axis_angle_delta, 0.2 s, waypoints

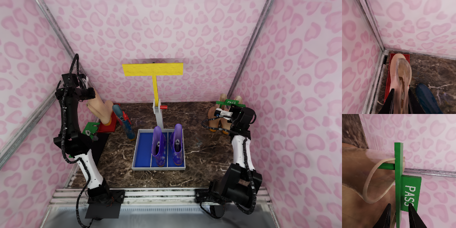R 419 -444 284, 96 -13 -24, 24 -6 97, 27. L 538 441 310, 73 8 -68, 14 -99 3, 19. Camera -112 -82 889, 63 1 -78, -1 -100 -2

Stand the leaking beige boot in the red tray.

right position: 0.0 0.0 0.0; rotation: -0.07 0.45 -0.89 0.4; gripper: 2.8
left position: 0.5 0.0 -0.6; rotation: -0.43 0.88 0.19 0.3; gripper: 0.0
